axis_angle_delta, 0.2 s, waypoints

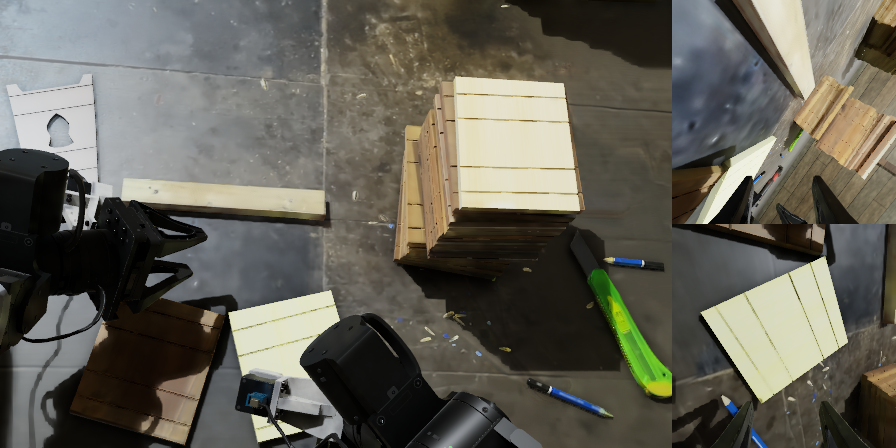R 160 -126 80, 40 13 -91, 90 -21 37, 49. L 305 21 71, 25 -83 -50, 54 -31 79, 44. Camera 0 -3 871, 38 -15 -91, -6 -99 14

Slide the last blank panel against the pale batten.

right position: -0.5 1.4 -1.2; rotation: -0.18 -0.25 0.95 8.3; gripper: 5.0
left position: -0.6 -0.3 -0.4; rotation: -0.46 0.23 -0.86 2.2; gripper: 4.5
